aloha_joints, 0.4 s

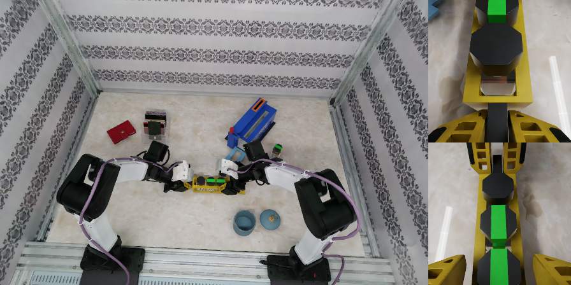R joints 26 100 50 -12 -44 -52, 272 -42 66, 0 76 -64, 100 0 1, 50. L joints -21 103 45 -9 46 60, 271 78 29, 1 -76 -65, -100 -1 0, 12. Camera -121 -27 954, 53 2 -85, 5 -100 1
[-0.362, 1.794, 0.783, -0.158, 0.805, 1.050, 0.13, 0.461, 1.743, 0.874, -0.214, -0.761, -0.911, 0.54]

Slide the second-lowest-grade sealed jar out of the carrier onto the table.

[-0.363, 1.790, 0.779, -0.165, 0.789, 1.049, 0.00, 0.464, 1.742, 0.877, -0.216, -0.760, -0.920, 0.08]
